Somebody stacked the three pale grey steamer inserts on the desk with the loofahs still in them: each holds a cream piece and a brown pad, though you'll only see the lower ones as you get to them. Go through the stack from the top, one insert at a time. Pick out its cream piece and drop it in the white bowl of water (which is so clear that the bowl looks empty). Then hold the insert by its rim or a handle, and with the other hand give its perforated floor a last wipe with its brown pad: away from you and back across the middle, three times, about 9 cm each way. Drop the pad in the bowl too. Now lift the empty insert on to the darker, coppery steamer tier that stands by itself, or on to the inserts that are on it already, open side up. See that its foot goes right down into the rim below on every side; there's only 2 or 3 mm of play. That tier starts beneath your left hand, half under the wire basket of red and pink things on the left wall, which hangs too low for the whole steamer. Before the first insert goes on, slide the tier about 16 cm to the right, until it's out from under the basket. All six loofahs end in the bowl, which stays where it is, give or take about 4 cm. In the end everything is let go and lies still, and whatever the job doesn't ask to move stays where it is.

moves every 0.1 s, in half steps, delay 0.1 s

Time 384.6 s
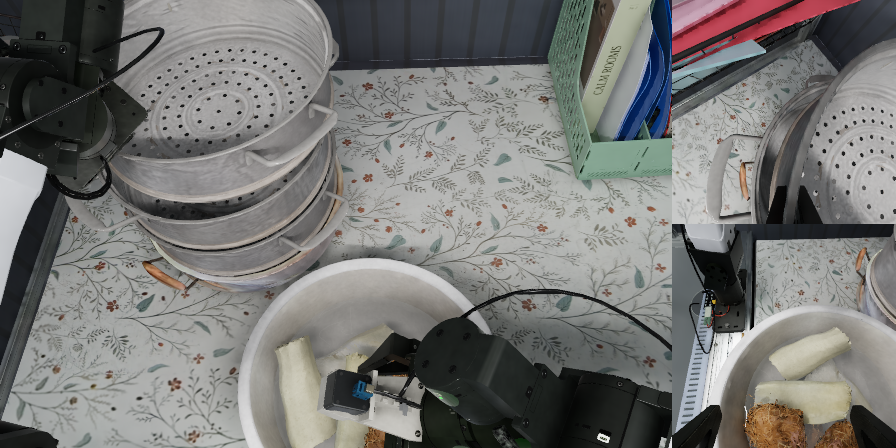C560 R490653279425565511514499599092 L421622347464577552564480574009

R508494499 L483494491518500495492
R508494501 L492496497514502495492
R506492502 L498496500512502495492
R506492504 L502496498512502497492
R506492504 L502496496512502497492
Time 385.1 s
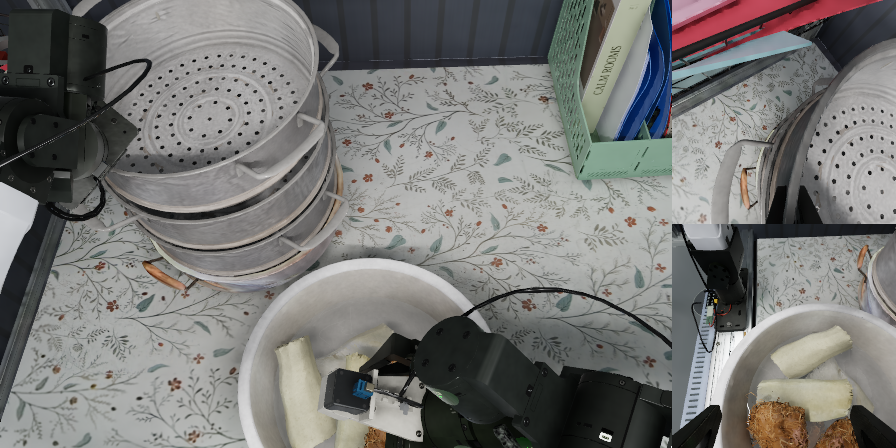C560 R490653279425566511514500599092 L419626346464576554563477574009

R506492504 L500498496510502497492
R504492502 L500500496508502497492
R502494500 L500496498506502498492
L500496496
L500494496
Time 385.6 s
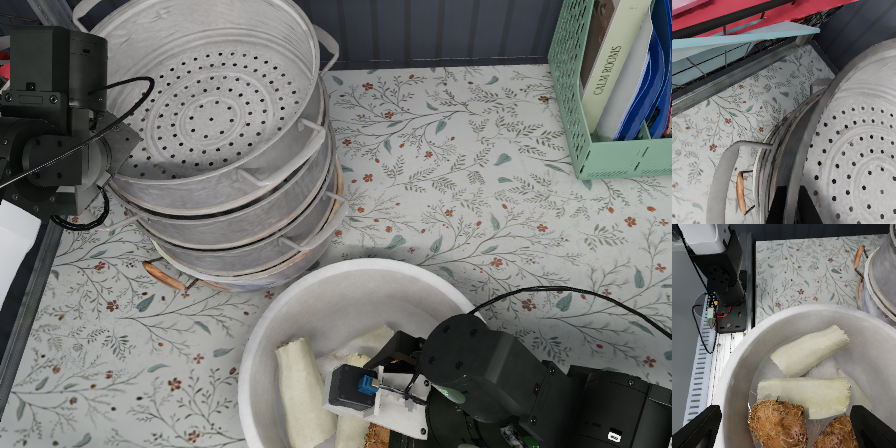C560 R491652279425565511515501599092 L419628346465574557564474573009

L500494494
L500494494
L500494494
L500494494
L500494494
L502496496
L502496496
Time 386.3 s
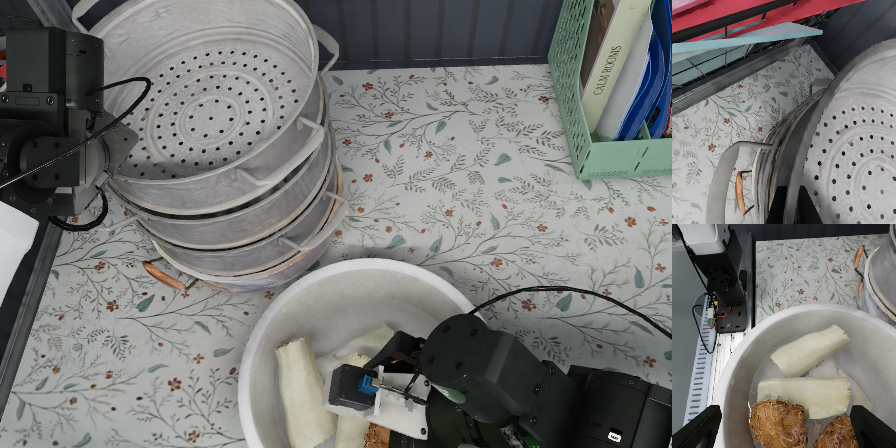C560 R491652279425565511515501599092 L418628346466574557563473573009

L502496496
L502496496
L500496496
L500496498
hold
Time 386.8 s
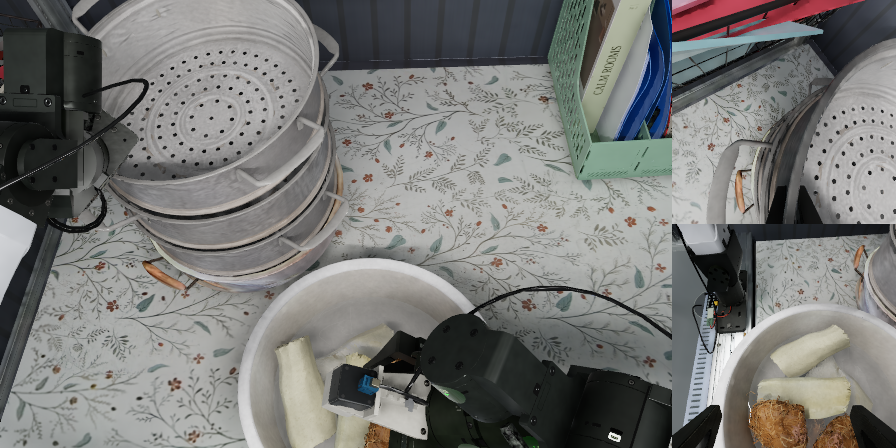C560 R491652279425565511515501599092 L419627346466574558563472572009

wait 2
L496500496
L491500493
L489500491
L489502489
L491502493
L494502496
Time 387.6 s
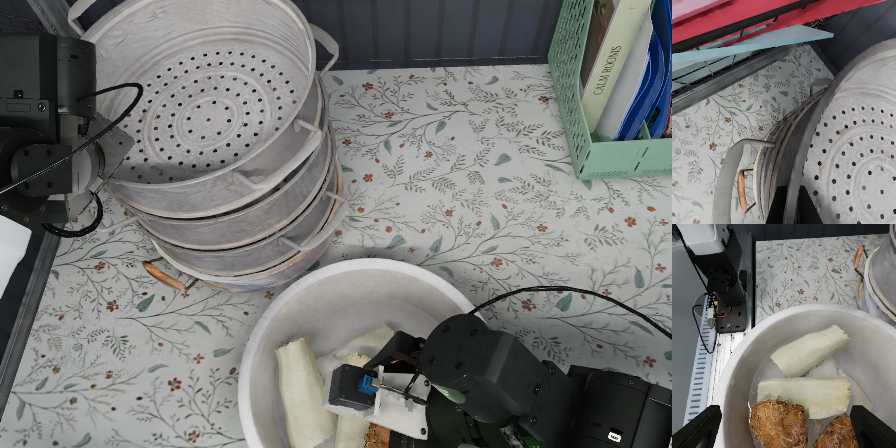C560 R491652279425565511515501599092 L418627344466574558563472572009

L494502496
L494502496
L494502496
L496502496
L496502496
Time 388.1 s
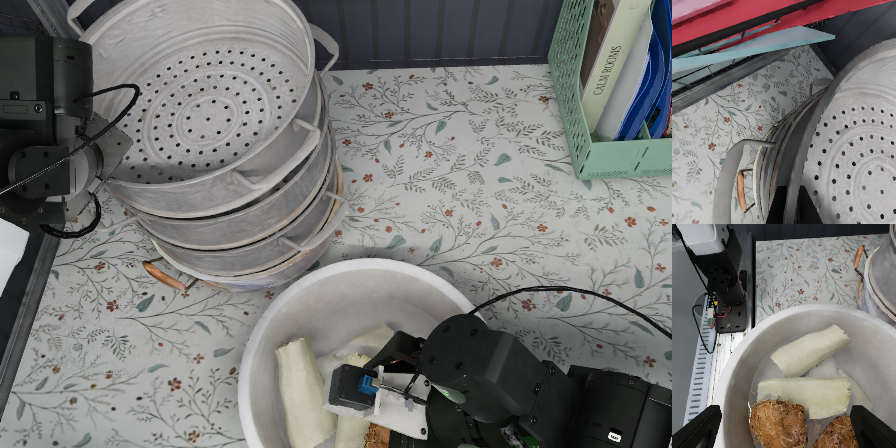C560 R491652279425565511515501599092 L418627345467574559563471572009

L496502496
L496502496498498502530
L496502496498498502530
L496508494494498504522
L499528492484500505500
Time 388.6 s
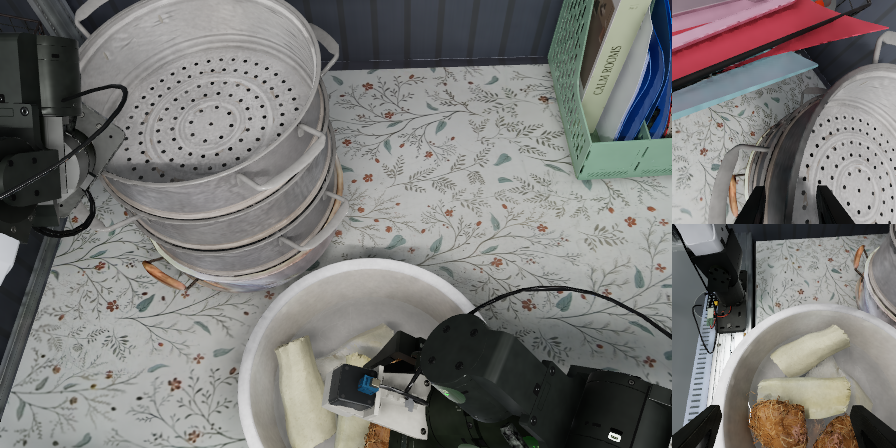C560 R491652279425565511515501599092 L417622345467569564562464570037

L502540494480502505500
L504538494480502505500
L502532494482502503500
L502522494488502503500
L503496490494502502500
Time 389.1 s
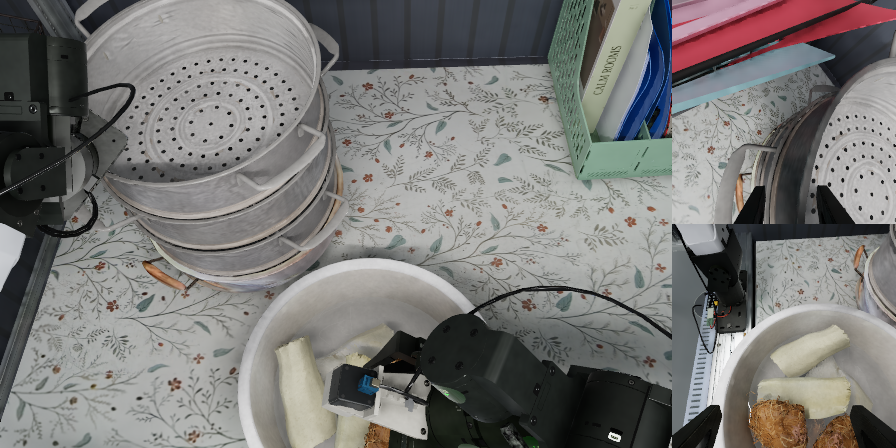C560 R491652279425565511515501599092 L417627345465573558562472573037

L503472488
L507452483
L509442483
L512438475500502498500
L514440467498500496500
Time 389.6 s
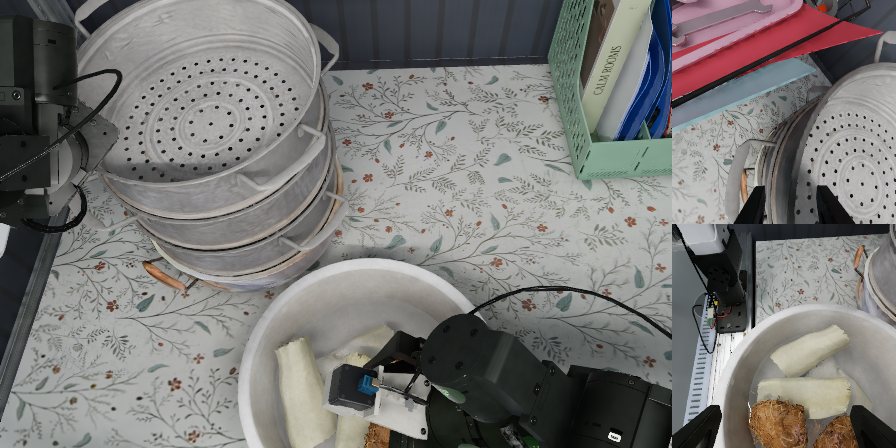C560 R491652279425565511515501599092 L418617342465572560563471572037

L523442452497502492500
L530446440497504492500
L528466442496504494500
L522480450494504496500
L510496467494500498500
